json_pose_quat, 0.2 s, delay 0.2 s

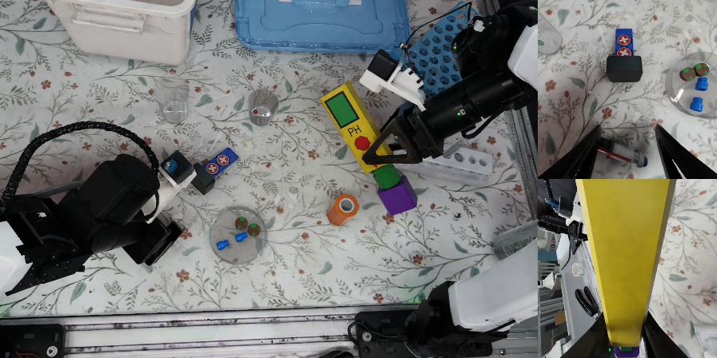R 248 -222 126, -18 68 -71, 67 -45 -60, 35. L 188 80 24, 35 -41 -84, -74 -67 2, 68. Camera -1 3 694, 34 -12 -93, -4 -99 11
{"right": {"position": [0.248, -0.222, 0.126], "rotation": [0.376, -0.849, -0.368, -0.054], "gripper": 0.035}, "left": {"position": [0.188, 0.080, 0.024], "rotation": [0.122, 0.879, -0.385, 0.255], "gripper": 0.068}}

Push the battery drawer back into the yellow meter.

{"right": {"gripper": 0.000}, "left": {"position": [0.225, 0.048, 0.044], "rotation": [0.153, 0.850, -0.366, 0.345]}}
